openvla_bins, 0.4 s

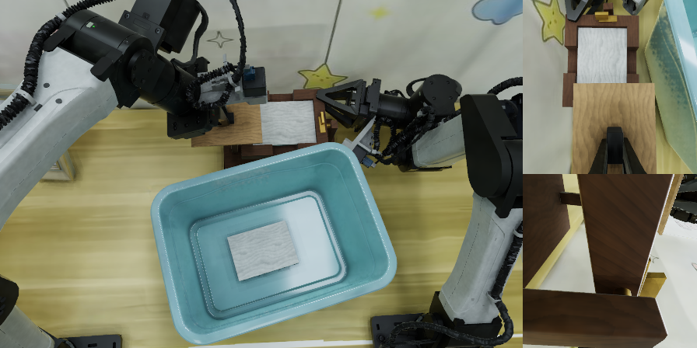R 109 -136 709, -98 -19 2, 2 -23 -97, 20. L -61 -87 604, 46 18 87, 7 97 -24, 14. Camera 726, 3 -33 -95

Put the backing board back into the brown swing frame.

128 128 128 128 128 128 26 164 122 132 129 132 128 0
